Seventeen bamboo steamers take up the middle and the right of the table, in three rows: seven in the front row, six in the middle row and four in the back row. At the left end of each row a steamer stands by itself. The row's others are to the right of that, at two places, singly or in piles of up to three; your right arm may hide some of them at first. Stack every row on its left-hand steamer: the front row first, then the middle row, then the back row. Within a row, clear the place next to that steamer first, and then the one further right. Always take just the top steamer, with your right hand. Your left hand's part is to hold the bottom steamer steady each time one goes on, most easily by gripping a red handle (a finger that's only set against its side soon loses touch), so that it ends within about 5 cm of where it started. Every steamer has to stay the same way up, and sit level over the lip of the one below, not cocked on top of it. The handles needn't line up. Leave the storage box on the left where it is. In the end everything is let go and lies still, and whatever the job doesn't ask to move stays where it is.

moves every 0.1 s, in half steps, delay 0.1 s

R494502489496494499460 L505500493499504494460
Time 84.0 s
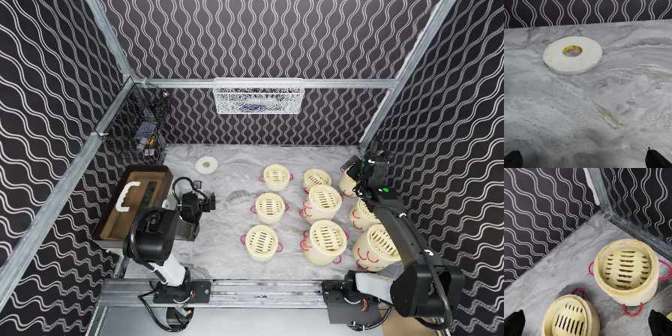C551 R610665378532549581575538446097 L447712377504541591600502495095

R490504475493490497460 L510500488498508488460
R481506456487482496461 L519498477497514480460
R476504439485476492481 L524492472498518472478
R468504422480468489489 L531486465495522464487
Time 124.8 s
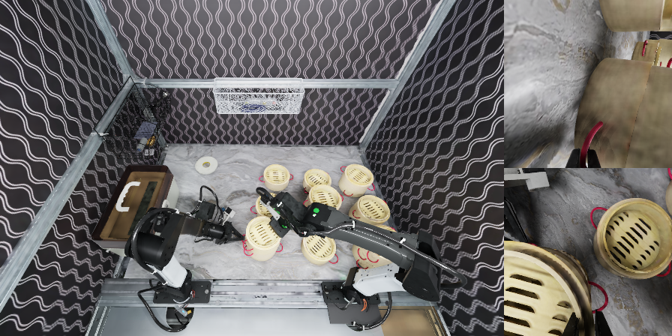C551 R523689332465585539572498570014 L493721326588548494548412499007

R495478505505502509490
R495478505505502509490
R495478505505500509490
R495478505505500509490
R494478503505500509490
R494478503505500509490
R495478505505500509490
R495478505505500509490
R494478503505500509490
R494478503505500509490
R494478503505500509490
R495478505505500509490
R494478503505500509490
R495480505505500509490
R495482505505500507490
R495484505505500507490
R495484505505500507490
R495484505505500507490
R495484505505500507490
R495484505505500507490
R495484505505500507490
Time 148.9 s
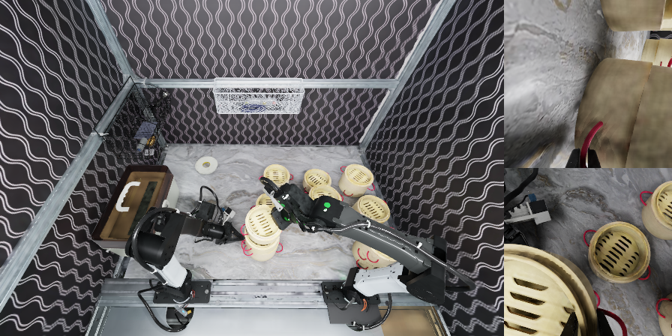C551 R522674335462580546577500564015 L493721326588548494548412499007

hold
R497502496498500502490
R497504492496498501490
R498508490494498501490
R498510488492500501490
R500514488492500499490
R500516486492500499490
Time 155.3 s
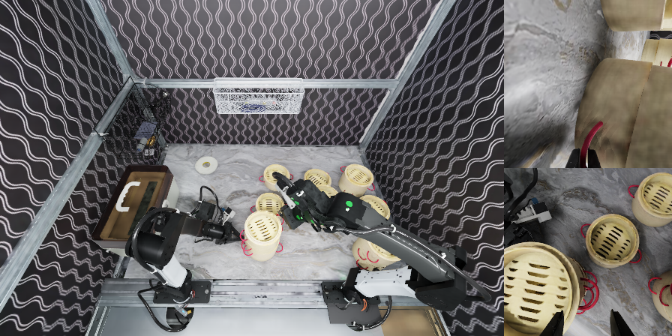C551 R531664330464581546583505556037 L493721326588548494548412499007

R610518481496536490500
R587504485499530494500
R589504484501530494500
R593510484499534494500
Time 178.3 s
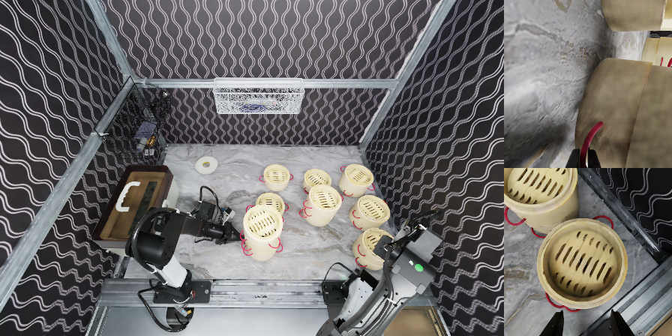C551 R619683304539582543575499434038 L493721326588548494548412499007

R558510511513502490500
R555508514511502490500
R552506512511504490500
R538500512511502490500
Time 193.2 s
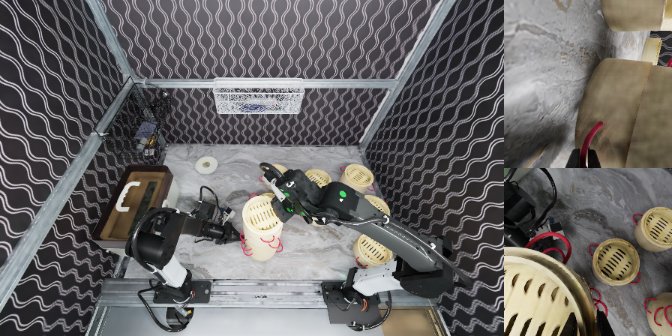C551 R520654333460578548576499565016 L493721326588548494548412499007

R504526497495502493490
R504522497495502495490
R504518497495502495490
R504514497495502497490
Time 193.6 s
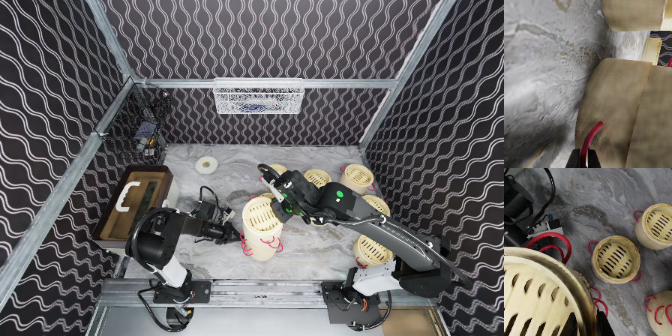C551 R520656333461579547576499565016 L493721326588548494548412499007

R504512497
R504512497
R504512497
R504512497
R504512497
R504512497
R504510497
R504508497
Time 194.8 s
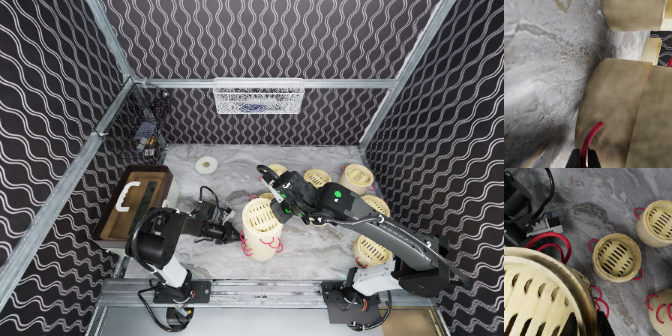C551 R520657332462580546577499564016 L493721326588548494548412499007

R504504497
R504502497
R504502497
R504502499
R504504497
R504502497
R504502497
R504502499
R504502499
R504502499
R504502499500500498525
R504502499500500498525
R504502499500500498521
R504502499
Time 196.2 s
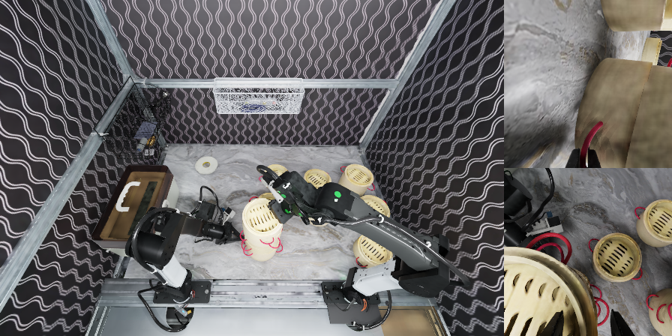C551 R520657332462580546577499564038 L493721326588548494548412499007

R504502499
R504502499
R506484497
R510464496502500500500
R517432493503502504500
R523410490505504505500
R552440484505512503500
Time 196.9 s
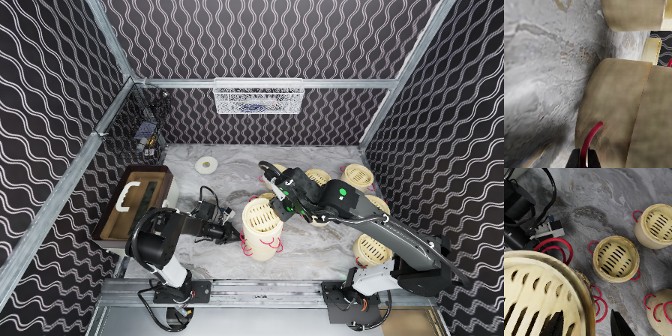C551 R521648332459578548577501564038 L493721326588548494548412499007

R578482478502522498500
R601518472499528492500
R580512480501522494500
R576512484504524497500
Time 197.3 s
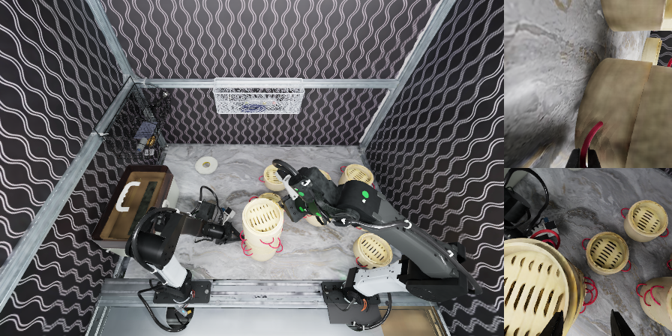C551 R531647329463578551582501557038 L493721326588548494548412499007

R577520486506526497500
R590534482504530497500
R569518489506524499500
R571514491506526501500
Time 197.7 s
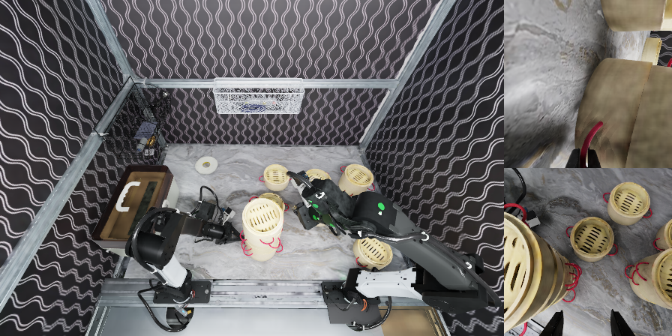C551 R540651326469578555587501549038 L493721326588548494548412499007

R575520490508528499500
R589534486506532497500
R571522491506526497500
R573520491506526497500
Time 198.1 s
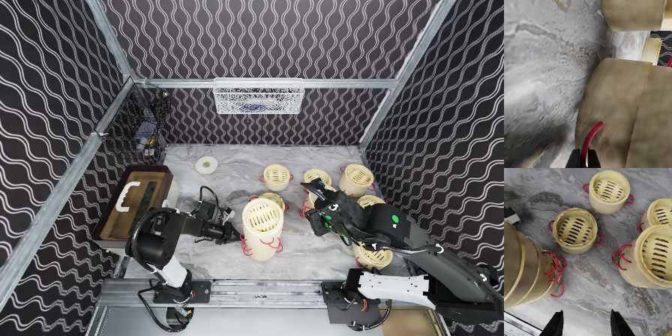C551 R552655323475577559593501537038 L493721326588548494548412499007

R577526490506528497500
R591538486505532495500
R575524490505526495500
R575524490507528495500
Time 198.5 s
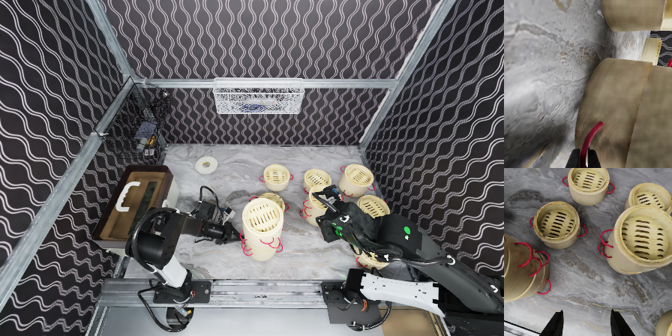C551 R562660320481575563596502527038 L493721326588548494548412499007

R582528491507530495500
R595542487505534491500
R577528490505526493500
R579524490505528493500
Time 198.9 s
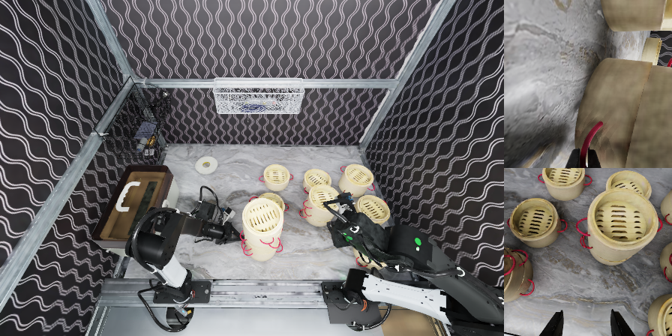C551 R572665318488574566599503515038 L493721326588548494548412499007

R583530489505530491500
R599540485505534491500
R579528486505526491500
R579526486505524491500
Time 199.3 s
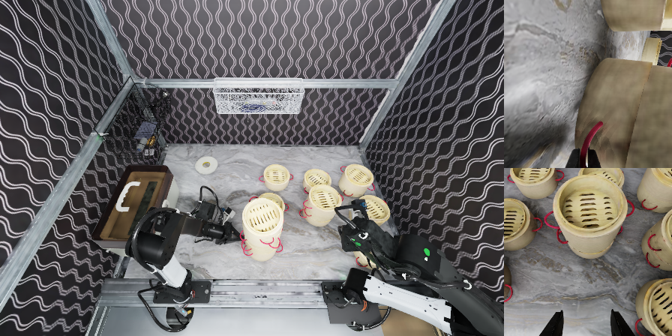C551 R582670316497574567600503500038 L493721326588548494548412499007

R579530486505524491500
R592538482505530491500
R560526485503516493500
R548524486503508493500
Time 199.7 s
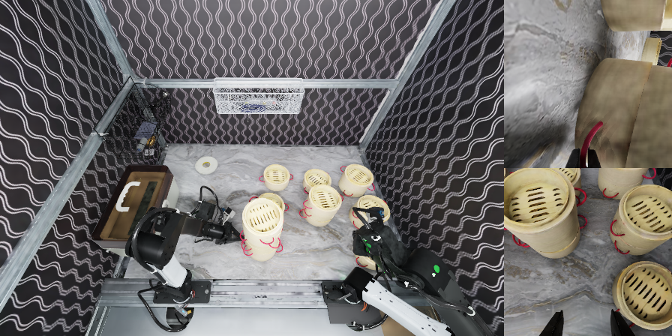C551 R597676313514573567598501478038 L493721326588548494548412499007

R539528490501502494500
R533522493503498495500
R512518502503480495500
R491504520509460495500
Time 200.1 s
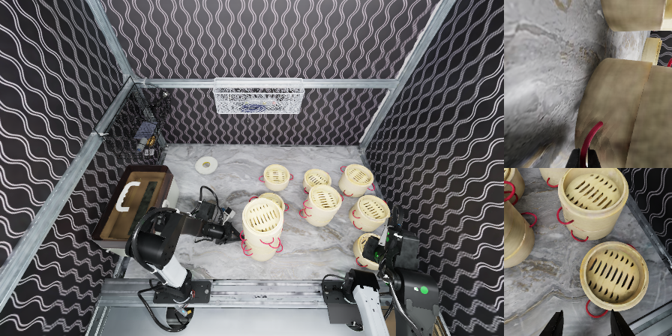C551 R607681308530575560590500456038 L493721326588548494548412499007

R478500526511452494500
R490508526511456494500
R507526517510468496500
R537540502508490499500
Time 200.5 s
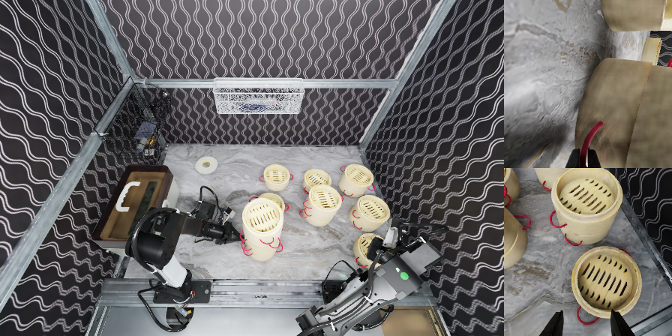C551 R613683308531573561590498456038 L493721326588548494548412499007

R519528507508484497500
R524522510509486495500
R541522506509498491500
R564532496509512493500
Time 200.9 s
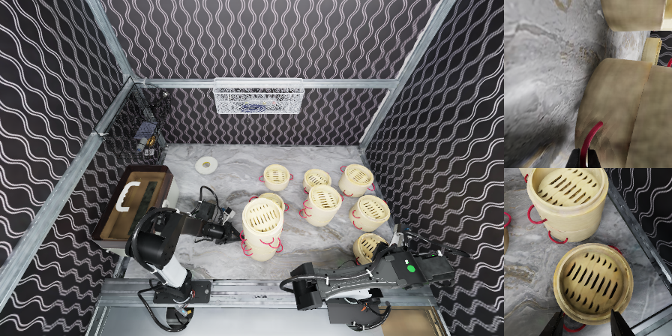C551 R619689307532572562589499455038 L493721326588548494548412499007

R550522498507510495500
R554518498507512493500
R552518498507512493500
R554524494508516497500
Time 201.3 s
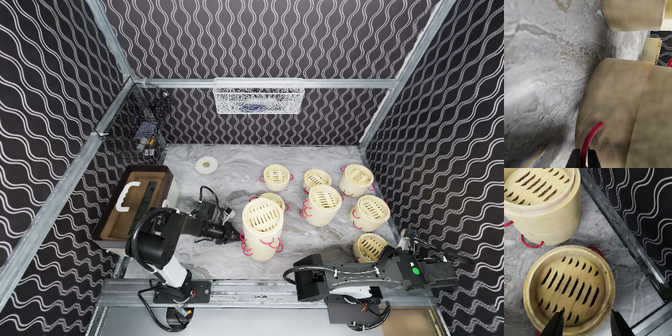C551 R627695305537571560586498449038 L493721326588548494548412499007

R545520493506514497500
R536518496506512497500
R524518500504508497500
R518522501502508500500
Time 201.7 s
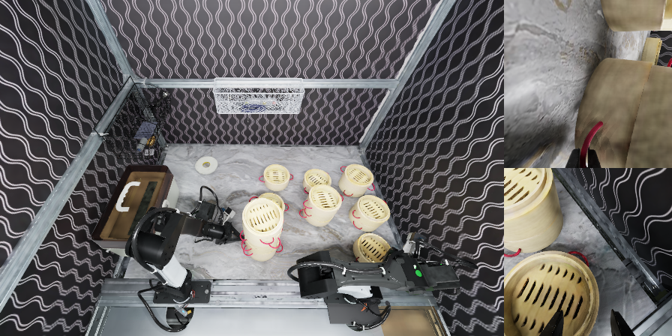C551 R633698305542569559583499444038 L493721326588548494548412499007

R514520500502506502500
R512518500
R508514501
R506516501500502502500
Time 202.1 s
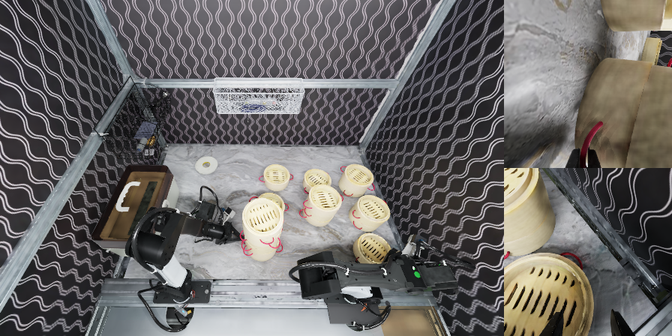C551 R635701305542569559581499442038 L493721326588548494548412499007

R502516502
R500518502
R498514502
R498508502
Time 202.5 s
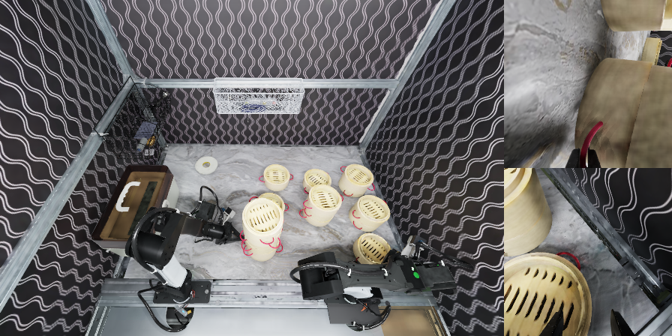C551 R635703305543569558581499441038 L493721326588548494548412499007

R498504502
R498504502
R498504502
R498504502
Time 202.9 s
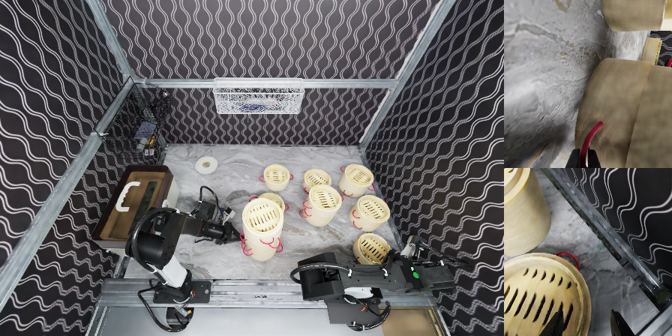C551 R636703305543569558581499441038 L493721326588548494548412499007

R496504501
R496506501
R496506501
R496506501
R496506501
R496504501
R496504501
R496502501
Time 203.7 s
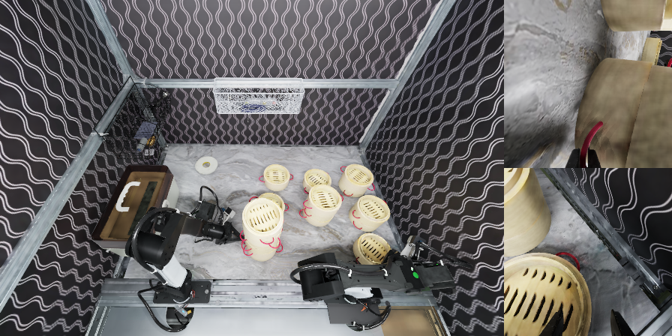C551 R635704305543569558581499441038 L493721326588548494548412499007

hold
hold
R496502501
R496502501
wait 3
R503520508
R508536513
R515544516
R526536514
R532524513501506494500
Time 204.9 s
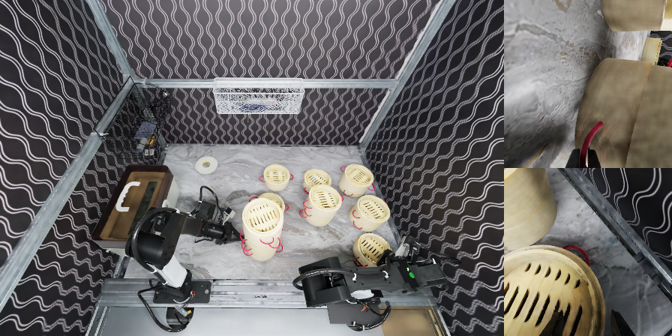C551 R634712307538571559582503443038 L493721326588548494548412499007

R534518513501506492500
R532510509501506492500
R530506508500506490500
R527500504500506490500
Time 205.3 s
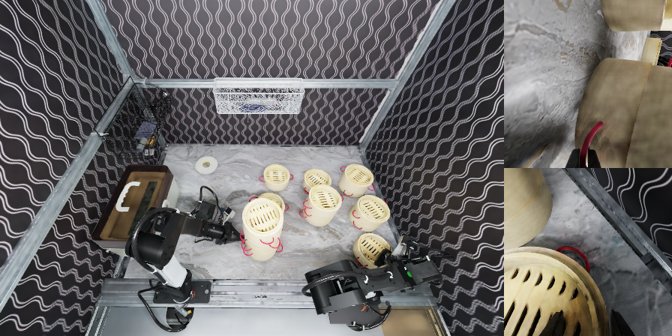C551 R636716309538572558582503442038 L493721326588548494548412499007

R523498503501504492500
R518494501501504494462
R514494502501502494462
R512494500501502494481
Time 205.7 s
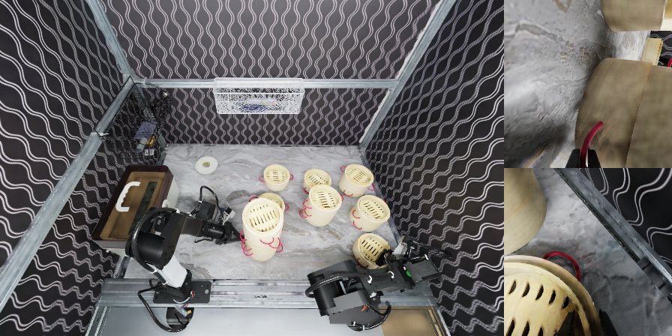C551 R638716309541571558581502441018 L493721326588548494548412499007

R510496500501502496482
R508496501501502496482
R508496501501502496482
R512484500
R514470500501500494490
R514444502501498492490
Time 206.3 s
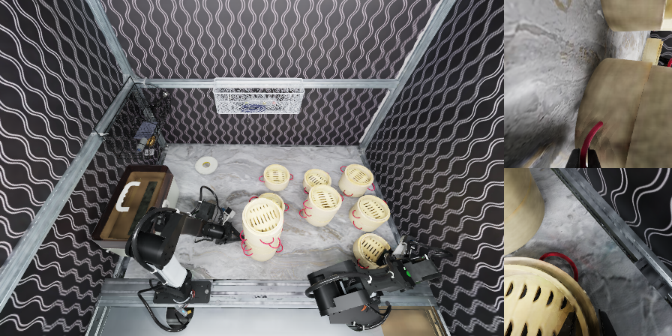C551 R638716309541571558581502441018 L493721326588548494548412499007

R515420504502496488490
R495392509504488487490
R469382511504482489490
R435380514505472495490
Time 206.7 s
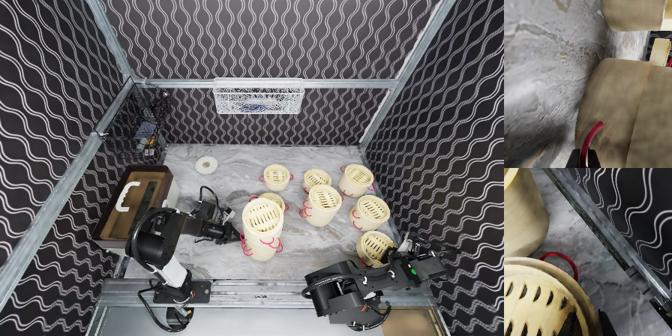C551 R638704310543569559583497444018 L493721326588548494548412499007

R412386518506466501490
R394394522505464507490
R386398524505462509490
R380398525505460509490
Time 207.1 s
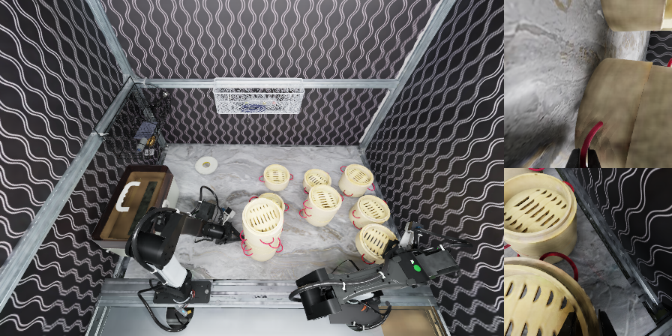C551 R626686312535567565590495456018 L493721326588548494548412499007

R380400523505462509490
R378404521507462507490
R381406518505466507490
R398416510501476508490
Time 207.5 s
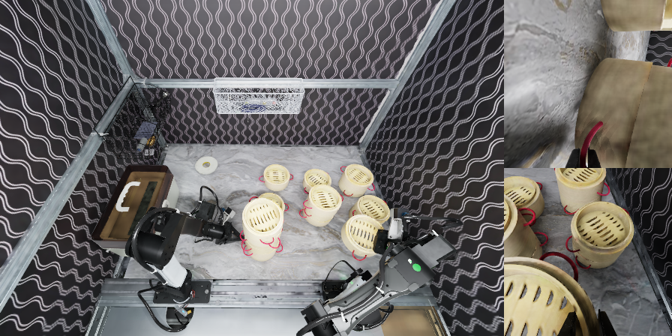C551 R606671317513566574599497485018 L493721326588548494548412499007

R444436503503498508490
R476438502503518506490
R515448506507538503490
R487426518510524502490
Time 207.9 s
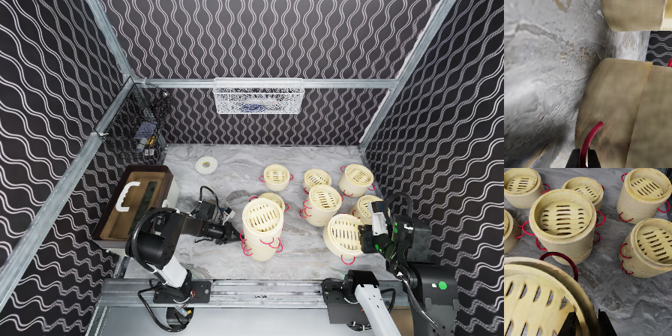C551 R588664316491569572599500513018 L493721326588548494548412499007

R476414530512524502490
R449402536515512504490
R440402542517510505490
R445414537515508508490
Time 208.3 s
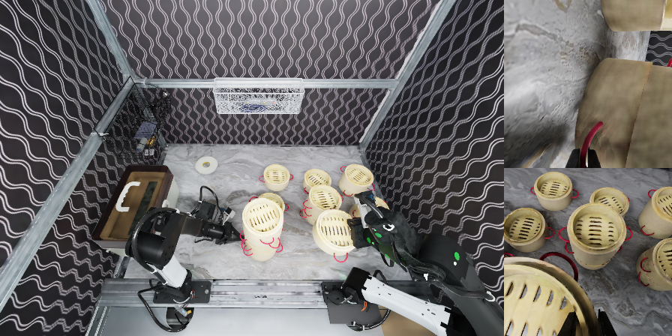C551 R576653319487570571598498519018 L493721326588548494548412499007

R444422533516500510490
R446428529514496510490
R438432528513488508490
R425430528513484508490
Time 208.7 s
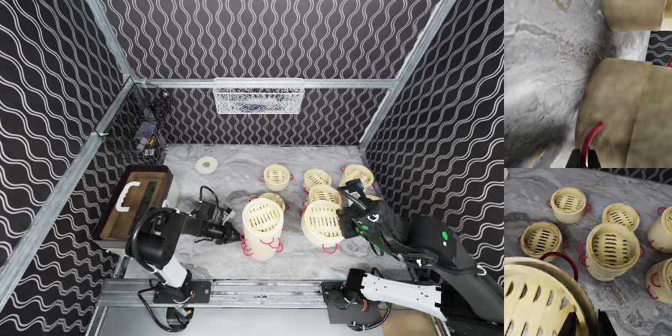C551 R567645322483569571597499524018 L493721326588548494548412499007

R419434529511480508490
R411434528512476512490
R407434527510474515490
R405434525510472515490
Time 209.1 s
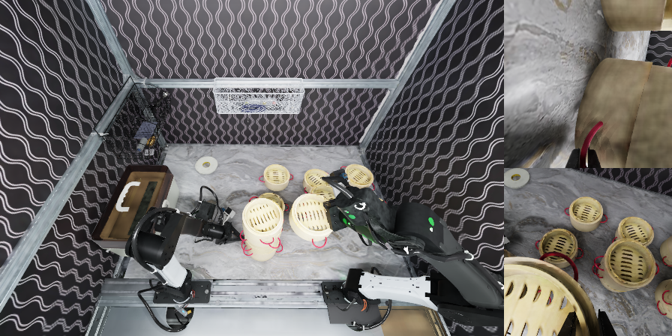C551 R555640325477569569594497534018 L493721326588548494548412499007

R401434525510470515490
R398436524510468515490
R398438524510468515490
R396444524511468517490
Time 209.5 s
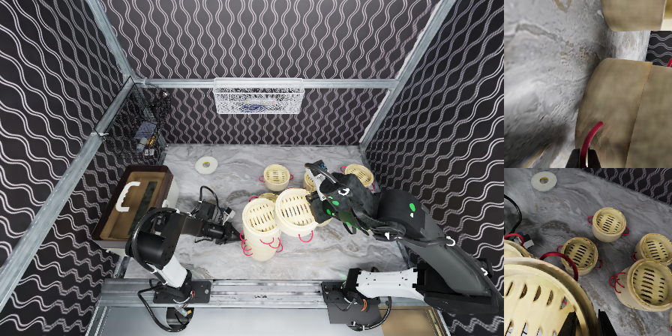C551 R541636329467569564588498548018 L493721326588548494548412499007

R396448524511468517490
R408452520511472517490
R420466520510478515490
R436478520510482515490
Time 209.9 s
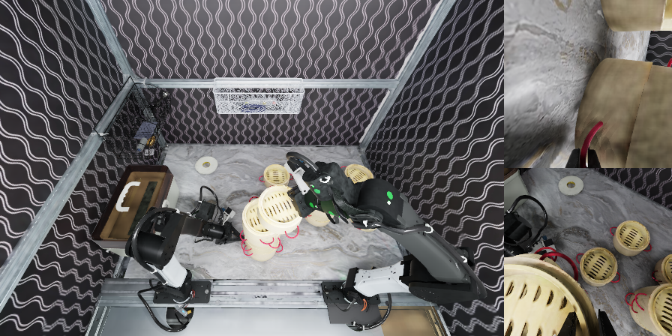C551 R530635330458569559581499559018 L493721326588548494548412499007

R448486518508486513490
R458494519508492511490
R464498518507496509490
R471498519507498509490
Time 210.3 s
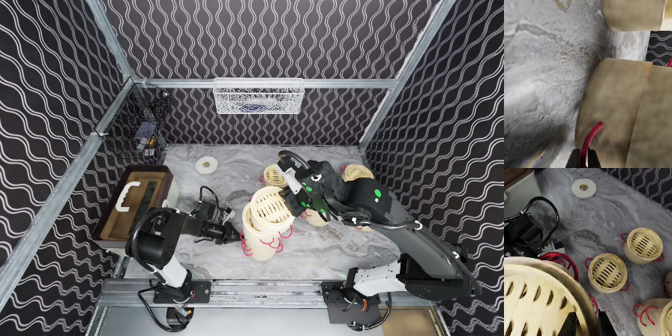C551 R525636331454569556577500564018 L493721326588548494548412499007

R474494518508500511490
R477490520508500511490
R478488518508500511490
R480484517508500511490
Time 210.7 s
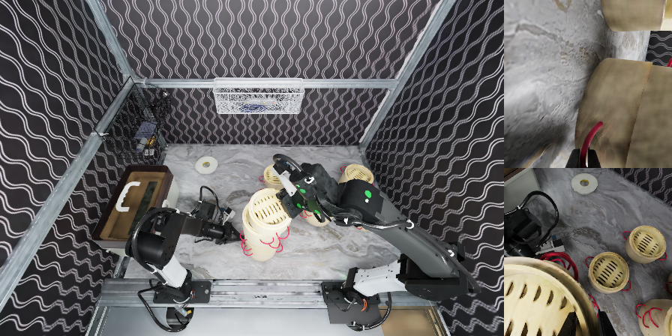C551 R523640332455570555577499564018 L493721326588548494548412499007

R480484515508500511490
R482482515508500511490
R482482515508500511490
R482480515508500511490
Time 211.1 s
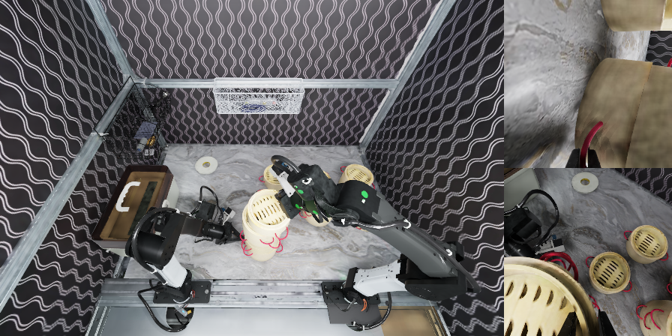C551 R522642332455571555576499565018 L493721326588548494548412499007

R484478515508500511490
R484478515508500511490
R484478515508500511490
R484478515508500511490
R486478514508500511490
R486476514508502511490
R486476514508502511490
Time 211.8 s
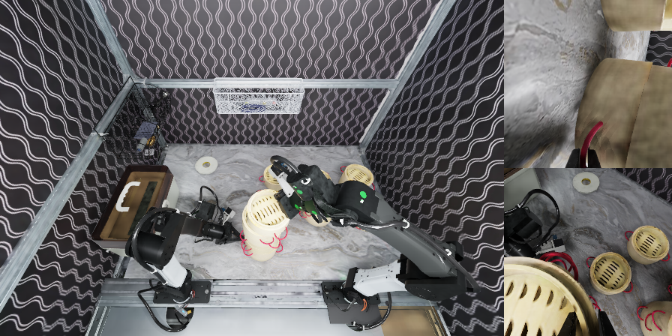C551 R522642332455570554576499565018 L493721326588548494548412499007

R486476514508502511490
R486476514508502511490
R486476514508502511490
R488476514508502511490
R488476514508502511490
R488478514506502511490
R490480512505502509490
R492480511505502509490
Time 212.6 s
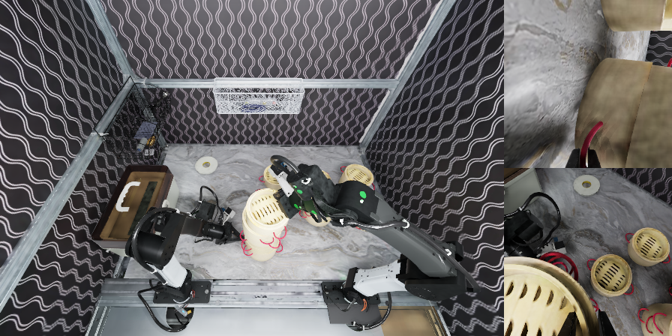C551 R521641332454569555576499565018 L493721326588548494548412499007

R492482511505502507490
R492482511505502507490
R492482511505502507490
R492482511505502507490
R491482509505502507490
R491482509505500507490
R495484509505500505490
R495486507503502506490
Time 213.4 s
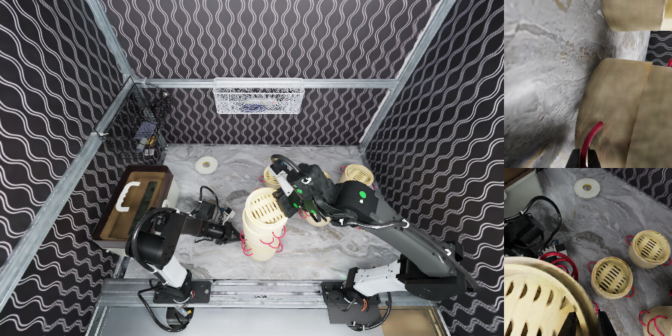C551 R521641333453568556576500565018 L493721326588548494548412499007

R497488507
R497488505
R497488505
R494492503502500502490
R492496503
R492500501500500500490
R492500501
R492502501498502498490
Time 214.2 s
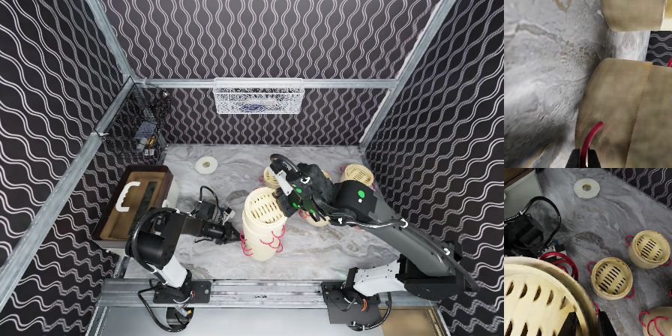C551 R520641333453569555576500565018 L493721326588548494548412499007

R492504499
R494506499498502498490
R497504496498502498490
R500504498
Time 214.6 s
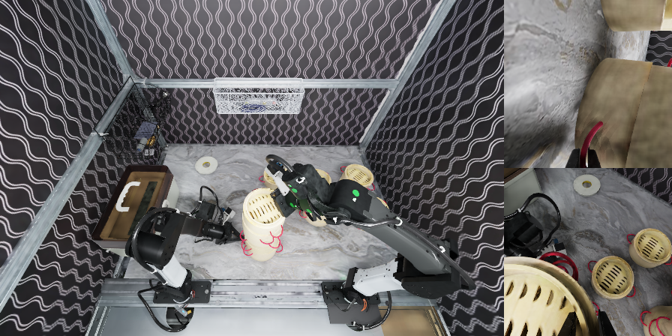C551 R519643334454570555576500565018 L493721326588548494548412499007

R500508498497500496490
R500512498
R499516496497500494490
R499518496497500492490
R500522498495500493490
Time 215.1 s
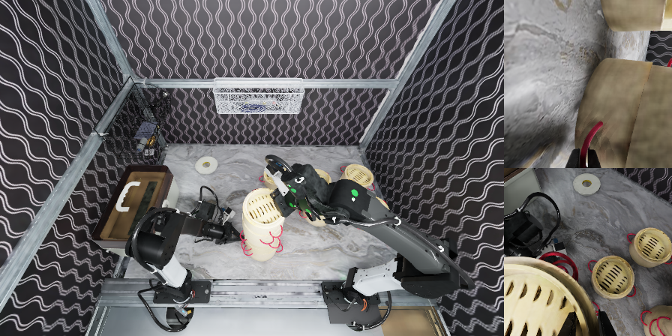C551 R519643334454570555576499564018 L493721326588548494548412499007

R501520496495500493490
R503516495497500494490
R503512495
R503512495
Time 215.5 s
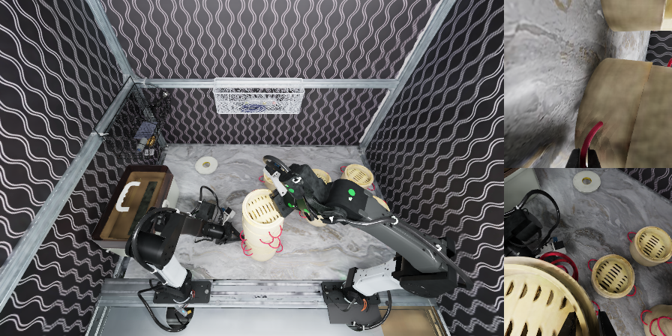C551 R519645334455571554576499565018 L493721326588548494548412499007

R503510495
R503510495
R503510495
R503510495
R503510495
R503508495
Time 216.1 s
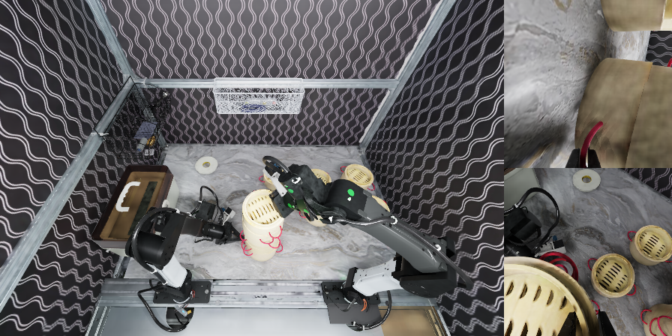C551 R519645334456572554576499565018 L493721326588548494548412499007

R503506495
R503504495
R503506495
R504504497
R504504497
R504504497
R504504497
R504504497
R504504497
R504504497
R504504497
R504504497
R504504497
R504504497
R504504497
R504504499500500498522
R504504499500500498522
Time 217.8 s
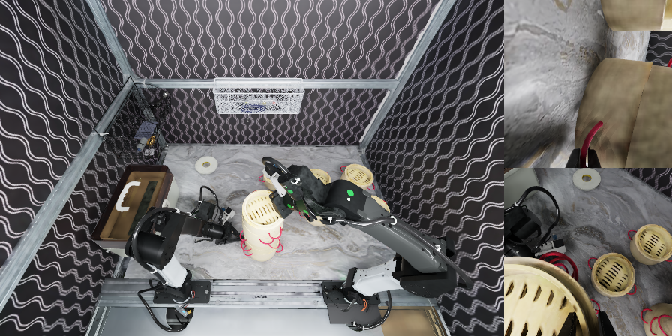C551 R519645334456572554576499564020 L493721326588548494548412499007

R504504499498500498520
hold
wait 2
R504478497500500502500
R508460497
